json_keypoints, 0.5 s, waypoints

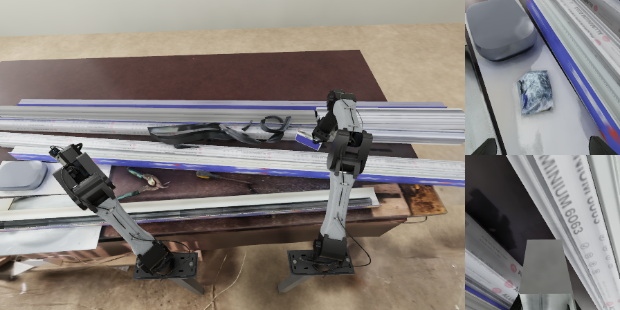R 491 -343 126, 7 14 -99, -83 56 2, 30. L 375 696 122, 37 74 -56, 89 -45 -1, 76. Camera -155 20 974, 56 1 -83, -2 -100 -2
{"right": {"points": [482.3, -360.0, 244.8, 512.0, -357.3, 125.9, 470.6, -329.1, 126.8]}, "left": {"points": [331.0, 607.0, 189.2, 418.1, 674.5, 121.4, 331.9, 717.5, 121.9]}}

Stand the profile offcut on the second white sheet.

{"right": {"points": [411.1, -200.3, 277.4, 422.1, -180.5, 159.1, 402.2, -178.8, 159.2]}, "left": {"points": [265.1, 477.8, 204.2, 371.4, 470.9, 130.8, 334.4, 560.1, 132.4]}}
